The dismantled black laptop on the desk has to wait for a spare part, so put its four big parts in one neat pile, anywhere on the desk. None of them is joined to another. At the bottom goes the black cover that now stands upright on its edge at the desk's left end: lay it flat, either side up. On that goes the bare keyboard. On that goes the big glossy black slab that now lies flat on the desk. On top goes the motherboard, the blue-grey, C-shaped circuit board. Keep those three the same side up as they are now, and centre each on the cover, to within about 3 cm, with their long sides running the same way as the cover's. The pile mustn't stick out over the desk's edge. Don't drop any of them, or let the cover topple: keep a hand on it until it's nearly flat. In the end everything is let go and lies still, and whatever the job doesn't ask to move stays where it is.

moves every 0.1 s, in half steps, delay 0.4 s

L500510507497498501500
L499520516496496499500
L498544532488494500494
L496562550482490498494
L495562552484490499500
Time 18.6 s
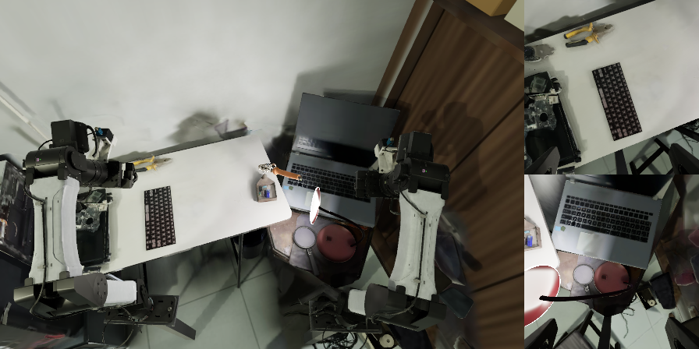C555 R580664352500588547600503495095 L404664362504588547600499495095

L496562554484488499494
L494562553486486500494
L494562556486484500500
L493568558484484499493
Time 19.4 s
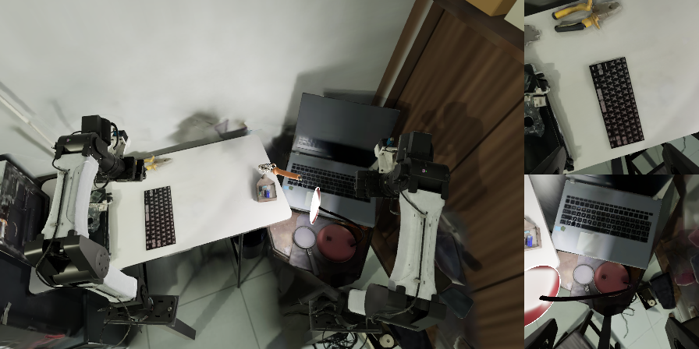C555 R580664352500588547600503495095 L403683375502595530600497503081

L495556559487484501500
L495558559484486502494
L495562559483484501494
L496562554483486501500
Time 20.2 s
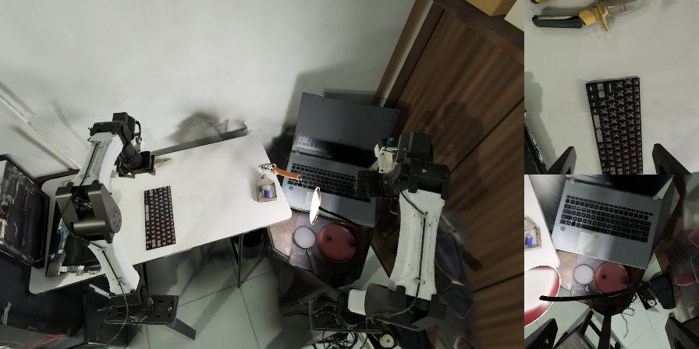C555 R580664352500588547600503495095 L401708395500599510599498517066

L499534504486492500500
L499530502490494501500
L498530503492496502500
L498534503492496502500
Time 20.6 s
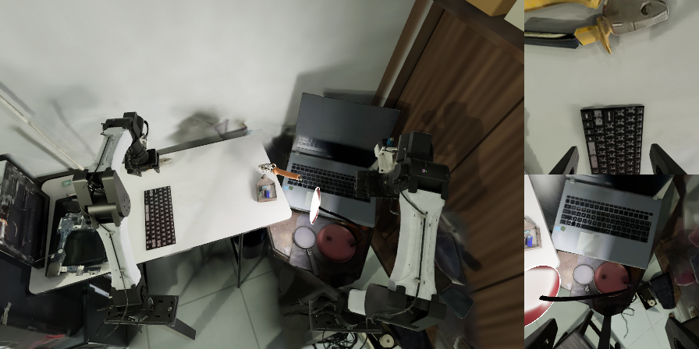C555 R580664352500588547600503495095 L401717402500600504598499521062

L498532506493498500500
L497526508
L497520508
L497520508
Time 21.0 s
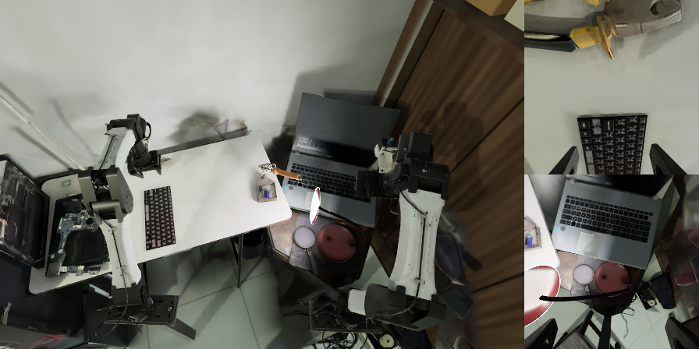C555 R580664352500588547600503495095 L401721403501600501597499523062

L497520508
L498520506
L498518503
L499512502
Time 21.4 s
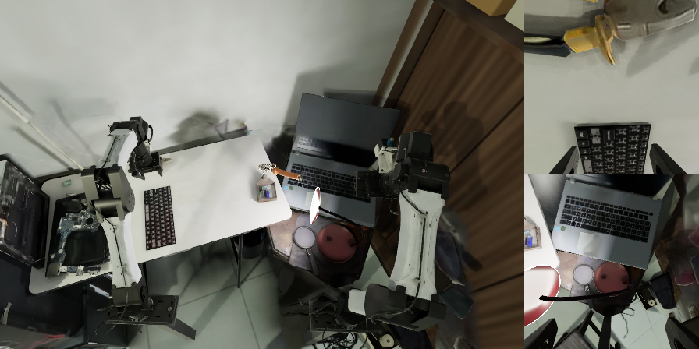C555 R580664352500588547600503495095 L401724404501600500597499523062

L498510499
L499510497
L499510497
L499510497
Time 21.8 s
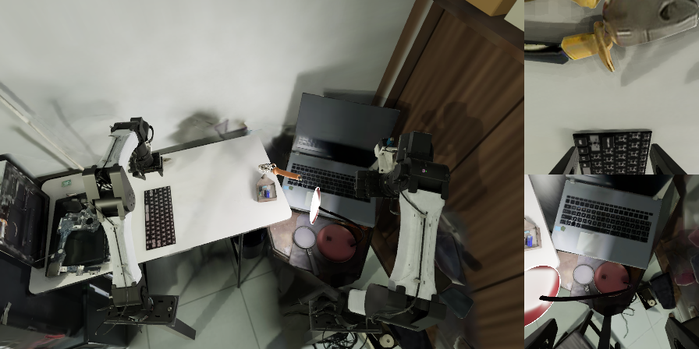C555 R580664352500588547600503495095 L401725405501600501597499523062

L499510497
L499510497
L499510497
L499510497
L499508497
L501504496
L499498494
L499496494
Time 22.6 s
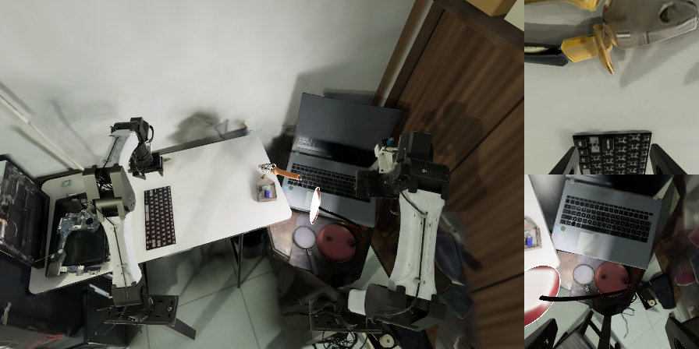C555 R580664352500588547600503495095 L401726405501600500597499523062

L499496494
L502496494
L502496494
L500498493
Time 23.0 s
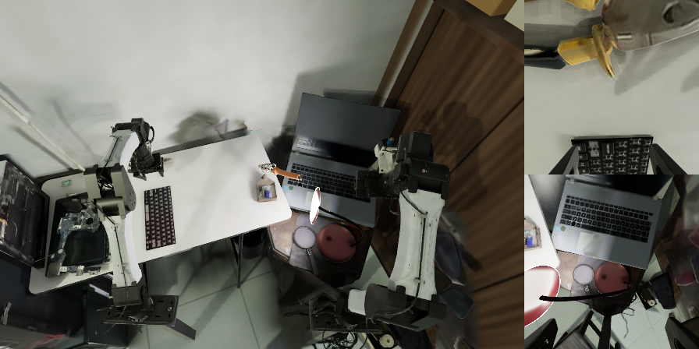C555 R580664352500588547600503495095 L401727405501600500597499523062

L499498494
L499498494
L499498494
L499498494
L500496493
L499498494
L501498496
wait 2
L498506499
L498514499499498502500
L497530501
L497546501
L496550499
L498546499
L499536502
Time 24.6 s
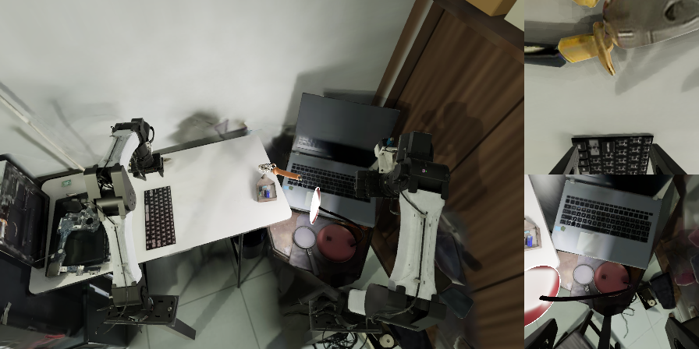C555 R580664352500588547600503495095 L400727405501600500597500523062

L499530502
L500528493501498503500
L503526485
L507520467499496502500
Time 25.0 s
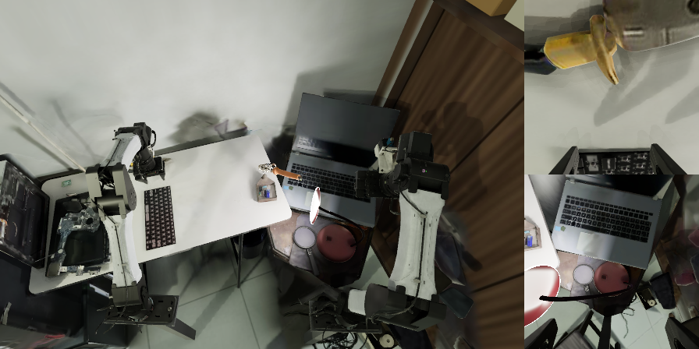C555 R580664352500588547600503495095 L400733405501600498597500524062

L511508454
L515508436500494500500
L518508428497494501500
L520506429497494501500
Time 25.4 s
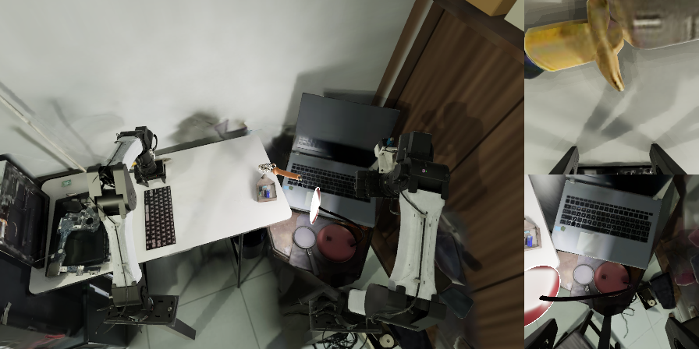C555 R580664352500588547600503495095 L400736404500600499597500524062

L522508430
L523508429496496499500
L522508426496496499500
L522506426496496499500
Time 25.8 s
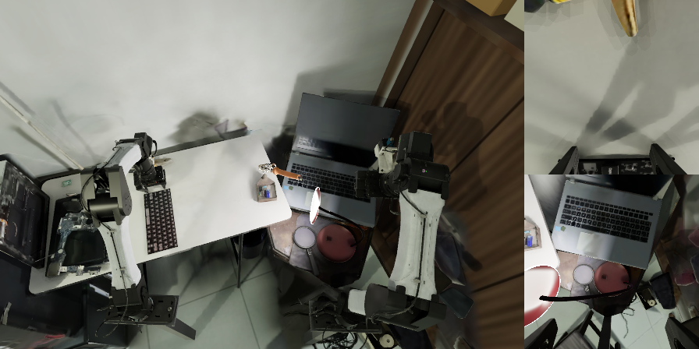C555 R580664352500588547600503495095 L402736395499600501596500528062

L520506429494496498500
L518506440494496498500
L515506448
L515506452
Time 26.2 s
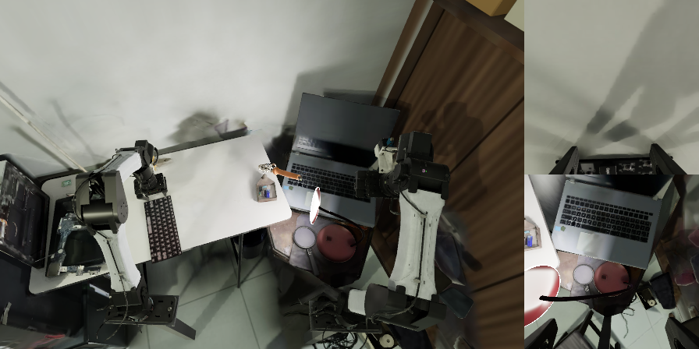C555 R580664352500588547600503495095 L404736386499600501595500530062

L515506452494500498500
L512506456493500500500
L512506456494498498500
L512506460493500500500
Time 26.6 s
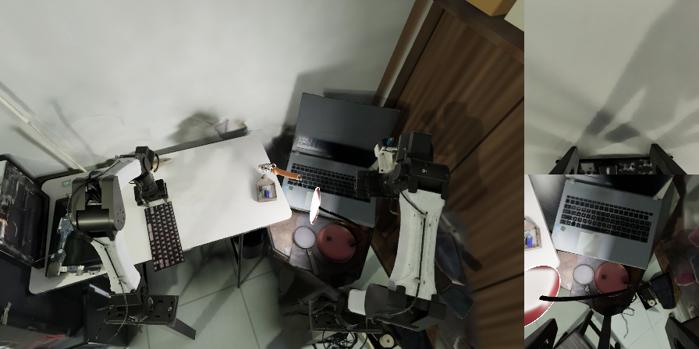C555 R580664352500588547600503495095 L406736380499600502595500532062

L511506457493500500500
L511506457491500499500
L510506459491500499500
L510506463491500499500
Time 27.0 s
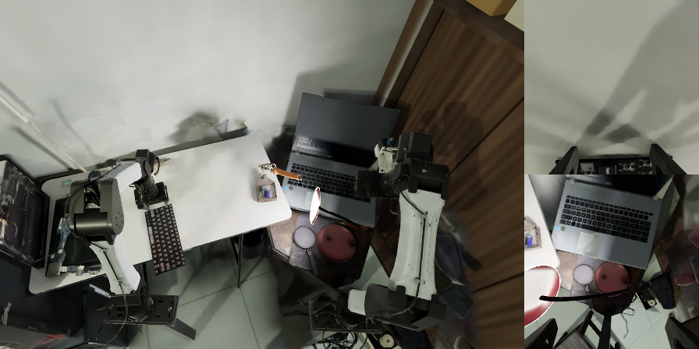C555 R580664352500588547600503495095 L407736378499600502595500533062

L507506467492502497500
L507506467492502497500
L507506467491502499500
L507506467491502499500
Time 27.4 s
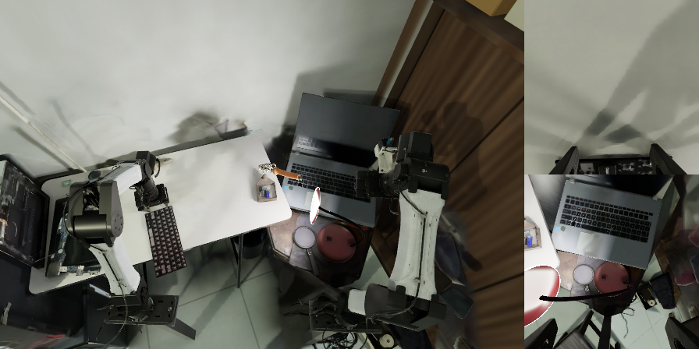C555 R580664352500588547600503495095 L407736377499600502594500533062

L507506467491502499500
L507506467491502499500
L507506467491502499500
L507506467491502499500
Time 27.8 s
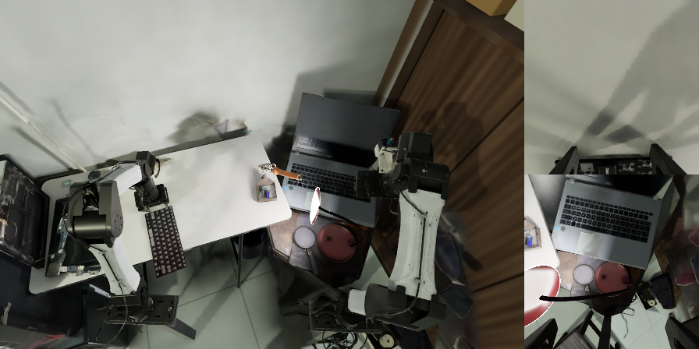C555 R580664352500588547600503495095 L407736377499600502594500534062

L507506471491502499500
L505506477492502497500
L503506481494502498500
L505506482494502498500
L500502493
L497500505496502499500
